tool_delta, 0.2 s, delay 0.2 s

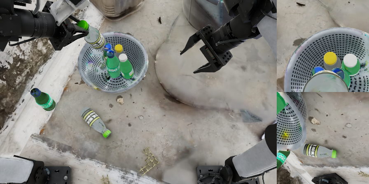R 152 475 313, -52 86 0, 59 36 -72, 62. L -150 432 386, 58 65 49, 51 18 -84, 29. Camera 742, 1 91 41, 100 -1 0

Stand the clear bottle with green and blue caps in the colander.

R521532472495518477499 L465478528481477509495
